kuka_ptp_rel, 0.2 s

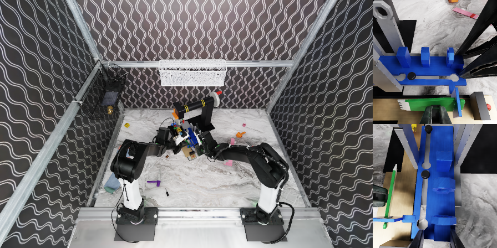R joints 41 109 62 0 8 11, 378 -9 60, 60 34 -73, 46 -89 -4, 27. L joints -18 108 50 17 38 30, 387 74 66, 38 -76 -52, -90 -43 -2, 9. Camera -125 62 900, 63 0 -78, 0 -100 0

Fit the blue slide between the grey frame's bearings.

R: PTP_REL {A1 0.06, A2 -0.10, A3 -0.09, A4 -0.02, A5 0.04, A6 0.04}
R: GRIP(26.2)
L: PTP_REL {A1 -0.95, A2 -0.67, A3 3.06, A4 -6.63, A5 -2.57, A6 1.32}
L: GRIP(0.0)
